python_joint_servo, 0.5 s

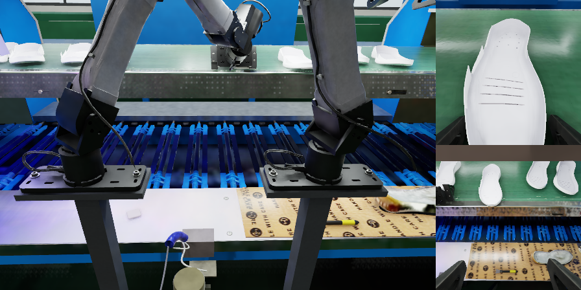R joints -73 67 77 -79 -51 -63, 193 -377 192, 82 2 -57, 2 -100 -1, 92. L joints -41 124 84 9 -40 -22, 503 -79 13, 92 6 -39, 6 -100 0, 92. Camera -418 -6 192, 89 -3 -46, -3 -100 1
right.servo_j([-1.280, 1.171, 1.349, -1.373, -0.898, -1.106])
right.gripper.move(0.092)
left.servo_j([-0.719, 2.172, 1.472, 0.155, -0.701, -0.387])
left.gripper.move(0.092)

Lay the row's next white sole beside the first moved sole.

left.servo_j([-0.823, 1.895, 1.233, 0.050, -0.815, -0.478])
